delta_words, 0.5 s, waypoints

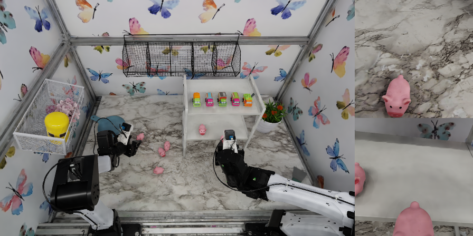R 193 657 410, 2 32 95, 99 -11 2, 26. L -203 789 509, 44 49 75, 87 -5 -48, 54. Camera 872, 0 77 63, 100 -1 0

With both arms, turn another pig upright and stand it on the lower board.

R right 0 close 5 L left 23 down 7 tipaway 1 cw 4 tipleft 3 open 1
